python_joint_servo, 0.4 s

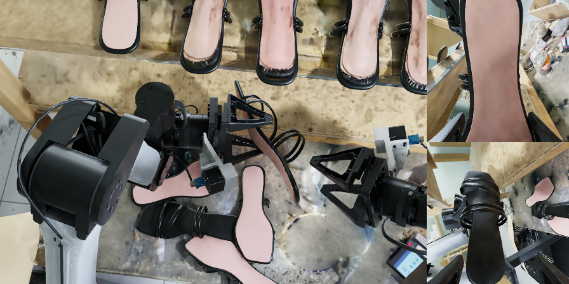R joints -34 96 53 -68 -61 -17, 262 -175 377, 35 82 -45, -27 -37 -89, 81. L joints -15 125 43 76 72 77, 334 -78 349, 5 -100 -4, -33 2 -94, 73. Camera 55 -22 1069, 34 3 -94, 9 -100 0
right.servo_j([-0.592, 1.681, 0.933, -1.181, -1.066, -0.303])
right.gripper.move(0.081)
left.servo_j([-0.268, 2.185, 0.750, 1.330, 1.255, 1.336])
left.gripper.move(0.073)

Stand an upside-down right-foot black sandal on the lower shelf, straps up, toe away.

right.servo_j([-0.559, 1.801, 0.960, -1.167, -1.211, -0.311])
left.servo_j([-0.278, 2.217, 0.754, 1.401, 1.253, 1.296])
left.gripper.move(0.032)
